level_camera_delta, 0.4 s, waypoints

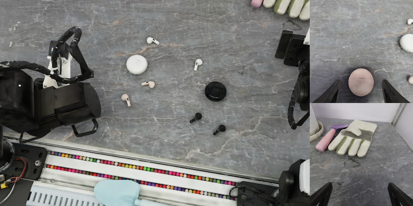R 353 631 475, 26 42 87, 97 -7 -25, 91. L -184 648 349, 9 71 70, 99 -1 -11, 66. Camera 695, 0 90 44, 100 0 0

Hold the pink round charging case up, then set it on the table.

L497501500500500502499
